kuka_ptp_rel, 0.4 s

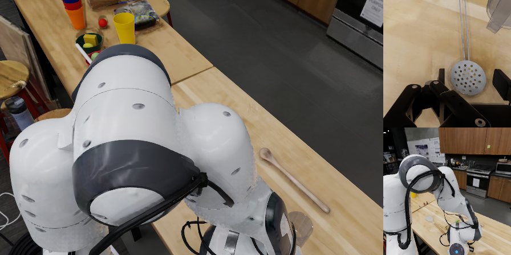R joints -29 8 -9 -161 119 146 15, 324 -174 22, 62 12 -78, 19 -98 -1, 67. Camera -12 -292 919, 46 47 -75, 71 -71 0

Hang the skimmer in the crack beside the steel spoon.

PTP_REL {A1 -0.12, A2 0.07, A3 -0.12, A4 -0.16, A5 0.47, A6 -0.52, A7 -0.75}
GRIP(67.9)
